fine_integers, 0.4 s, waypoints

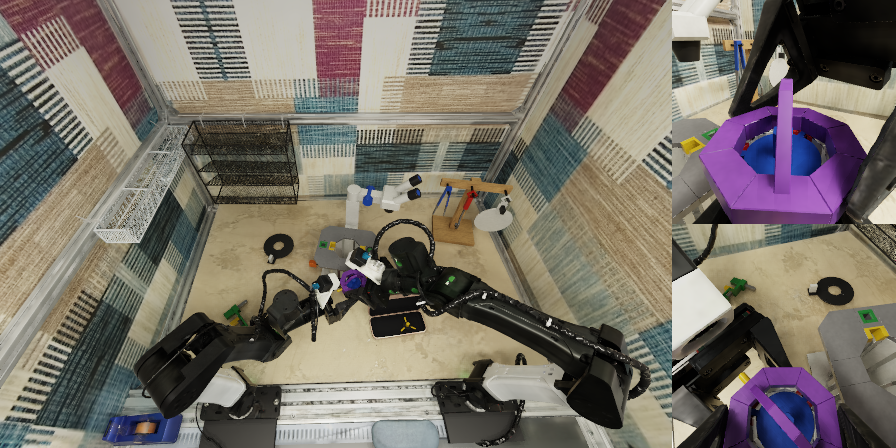R 228 3 234, 32 75 -58, 93 -38 3, 69. L 228 16 189, 43 -90 -1, -90 -43 0, 56. Camera -112 56 884, 63 -1 -77, -3 -100 -1
22832,344,23434,-20026,-13643,-10573,6926,22799,1586,18921,15332,-9701,15247,5601

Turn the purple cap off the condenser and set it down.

22833,366,23403,-19987,-13699,-10526,6068,22746,1637,18900,15287,-9633,15267,4954
